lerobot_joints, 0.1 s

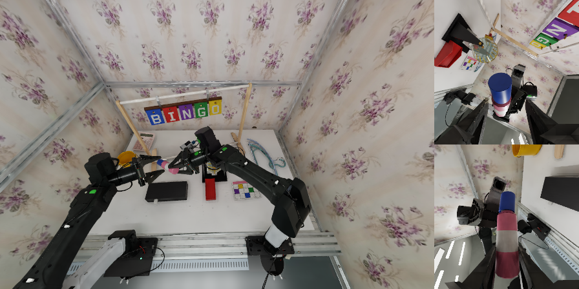R joints 43 98 86 -22 -56 70, 234 106 300, -21 92 -32, -6 -34 -94, 32. L joints 1 51 43 -14 61 -99, 255 166 294, 48 -86 -19, 49 8 87, 59. Camera -56 -60 791, 64 -2 -77, -2 -100 1
{"right_j1.pos": 43.0, "right_j2.pos": 98.5, "right_j3.pos": 86.5, "right_j4.pos": -21.8, "right_j5.pos": -55.6, "right_j6.pos": 69.6, "right_grip.pos": 35, "left_j1.pos": 1.5, "left_j2.pos": 51.2, "left_j3.pos": 42.8, "left_j4.pos": -13.6, "left_j5.pos": 60.5, "left_j6.pos": -98.5, "left_grip.pos": 64}

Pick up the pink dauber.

{"right_j1.pos": 42.9, "right_j2.pos": 98.3, "right_j3.pos": 86.9, "right_j4.pos": -21.5, "right_j5.pos": -56.0, "right_j6.pos": 69.3, "right_grip.pos": 24, "left_j1.pos": 8.3, "left_j2.pos": 49.9, "left_j3.pos": 45.9, "left_j4.pos": -25.5, "left_j5.pos": 67.9, "left_j6.pos": -87.8, "left_grip.pos": 65}
